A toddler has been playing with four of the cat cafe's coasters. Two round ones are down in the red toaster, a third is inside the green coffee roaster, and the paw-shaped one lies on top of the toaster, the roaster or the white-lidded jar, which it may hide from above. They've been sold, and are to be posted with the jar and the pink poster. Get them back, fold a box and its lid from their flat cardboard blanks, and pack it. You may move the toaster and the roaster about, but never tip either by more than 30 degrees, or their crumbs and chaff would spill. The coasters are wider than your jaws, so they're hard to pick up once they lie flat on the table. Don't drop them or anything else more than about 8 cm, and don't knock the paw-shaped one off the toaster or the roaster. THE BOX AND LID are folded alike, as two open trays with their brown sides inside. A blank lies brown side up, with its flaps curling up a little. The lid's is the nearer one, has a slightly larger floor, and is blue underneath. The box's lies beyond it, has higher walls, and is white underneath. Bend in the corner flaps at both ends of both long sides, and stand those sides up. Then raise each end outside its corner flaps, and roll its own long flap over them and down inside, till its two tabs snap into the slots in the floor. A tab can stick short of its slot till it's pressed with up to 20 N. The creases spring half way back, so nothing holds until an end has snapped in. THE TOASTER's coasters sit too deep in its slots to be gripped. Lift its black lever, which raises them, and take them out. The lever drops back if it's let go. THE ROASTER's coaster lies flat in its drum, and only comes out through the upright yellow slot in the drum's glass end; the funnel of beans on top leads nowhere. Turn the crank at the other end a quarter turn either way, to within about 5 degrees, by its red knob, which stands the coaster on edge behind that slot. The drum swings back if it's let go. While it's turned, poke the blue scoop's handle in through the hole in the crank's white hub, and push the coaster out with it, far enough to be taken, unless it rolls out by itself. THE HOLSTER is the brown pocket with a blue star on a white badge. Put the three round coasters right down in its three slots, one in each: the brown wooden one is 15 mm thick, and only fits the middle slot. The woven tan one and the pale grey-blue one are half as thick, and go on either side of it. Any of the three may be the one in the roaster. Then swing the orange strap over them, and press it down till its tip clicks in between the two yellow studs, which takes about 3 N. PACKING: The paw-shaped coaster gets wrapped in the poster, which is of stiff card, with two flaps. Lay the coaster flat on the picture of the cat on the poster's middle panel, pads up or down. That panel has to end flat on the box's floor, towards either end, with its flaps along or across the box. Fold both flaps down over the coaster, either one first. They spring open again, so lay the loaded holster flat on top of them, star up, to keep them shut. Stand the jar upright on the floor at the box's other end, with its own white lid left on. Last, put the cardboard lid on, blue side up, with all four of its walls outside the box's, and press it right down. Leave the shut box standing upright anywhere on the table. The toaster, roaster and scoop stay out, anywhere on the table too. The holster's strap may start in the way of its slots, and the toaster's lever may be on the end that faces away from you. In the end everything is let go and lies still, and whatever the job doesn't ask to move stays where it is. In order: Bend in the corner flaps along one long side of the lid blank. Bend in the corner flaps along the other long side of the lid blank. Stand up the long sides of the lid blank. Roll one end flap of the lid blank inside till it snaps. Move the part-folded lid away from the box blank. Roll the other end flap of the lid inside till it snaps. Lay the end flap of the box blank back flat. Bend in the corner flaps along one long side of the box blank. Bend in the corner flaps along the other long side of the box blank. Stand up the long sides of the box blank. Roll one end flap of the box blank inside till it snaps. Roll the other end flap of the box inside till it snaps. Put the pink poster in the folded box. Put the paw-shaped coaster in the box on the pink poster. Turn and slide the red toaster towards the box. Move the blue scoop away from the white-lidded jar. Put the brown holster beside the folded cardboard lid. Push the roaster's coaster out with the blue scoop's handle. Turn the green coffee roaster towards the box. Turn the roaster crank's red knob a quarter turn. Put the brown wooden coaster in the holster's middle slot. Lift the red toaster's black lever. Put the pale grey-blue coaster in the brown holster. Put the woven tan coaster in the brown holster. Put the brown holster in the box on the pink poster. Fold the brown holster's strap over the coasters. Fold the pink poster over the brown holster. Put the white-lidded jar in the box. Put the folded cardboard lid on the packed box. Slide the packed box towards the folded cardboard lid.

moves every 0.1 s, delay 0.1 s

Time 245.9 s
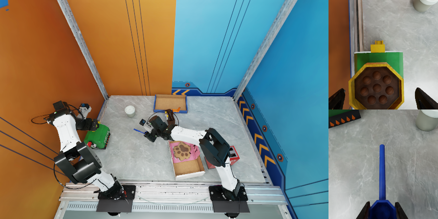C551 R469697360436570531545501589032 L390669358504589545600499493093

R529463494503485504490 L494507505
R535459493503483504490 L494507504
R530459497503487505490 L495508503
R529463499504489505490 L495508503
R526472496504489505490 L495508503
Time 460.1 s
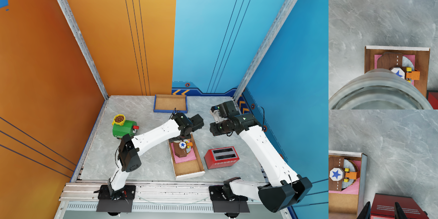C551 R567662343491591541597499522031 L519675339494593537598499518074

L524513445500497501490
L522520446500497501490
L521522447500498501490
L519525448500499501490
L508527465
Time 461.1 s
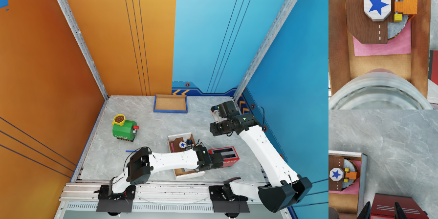C551 R567662343491591541597499522031 L534691309495594535599500513074

L492491500
L492491499
L491491499
L491491499
L491491499
L491491499
L491491499
L491491499
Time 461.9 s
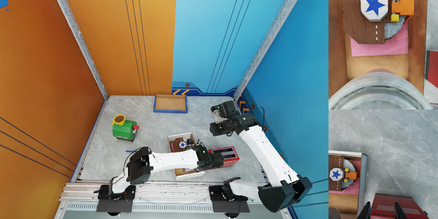C551 R567662343491591541597499522031 L535691309497594535599499514074

L491491499
L492491500
L493492500
L495495500
L497497500
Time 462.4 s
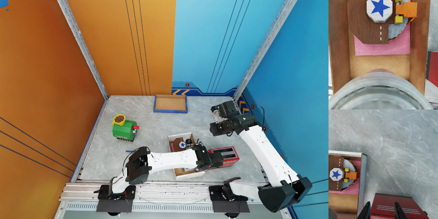C551 R567662343491591541597499522031 L533690309496594535599499515074

L497499500
L498498501
L498498501
L498498501
L499498501
L499498501
L499498501
L499498501
L499498501
L499498501
L499507500
L499516500
L500526500
L504530500
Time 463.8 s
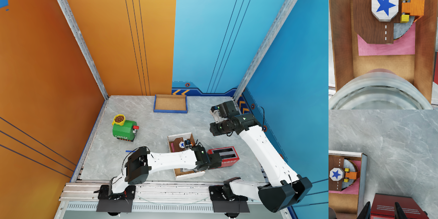C551 R567662343491591541597499522031 L531692309493594535599501515074

L508530501501500497490
L510529502501500496490
L510521502501500496490
L509522501501500497490
L508522501
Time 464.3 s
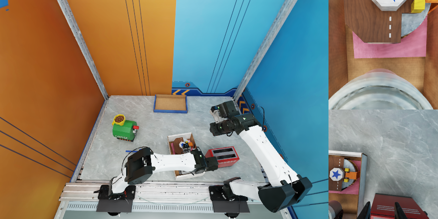C551 R567662343491591541597499522031 L531702309494594535599501515074

L506521501
L505521501
L505521501
L504522500
L503521500
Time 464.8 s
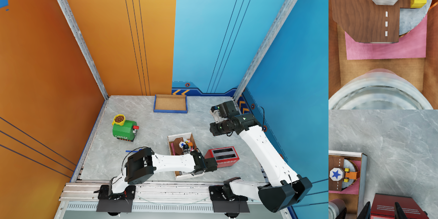C551 R567662343491591541597499522031 L532705309497594535599498515074

L502522500
L502524500
L501526500
L501525500
L501522500
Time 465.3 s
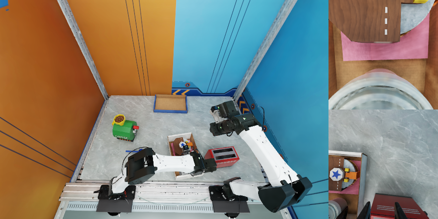C551 R567662343491591541597499522031 L532707309497593535599497515074

L501519500
L501517500
L500517500
L500517500500500503490
L500517500500500503490
